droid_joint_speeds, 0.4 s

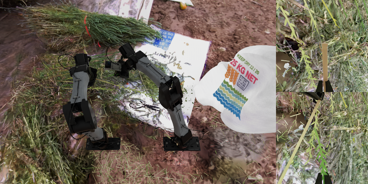R joints 37 124 118 -53 -29 -51, 375 157 174, 6 65 -76, 99 5 13, 5. L joints 12 87 73 -49 1 -62, 361 301 159, 45 7 -89, 86 -30 41, 5. Camera -190 10 976, 48 1 -88, 0 -100 -2

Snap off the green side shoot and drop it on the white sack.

[-0.40, 0.02, 0.07, -0.25, -0.19, -0.37, 1.00, 0.70, 0.45, 0.70, -0.33, 0.26, 0.37, 1.00]
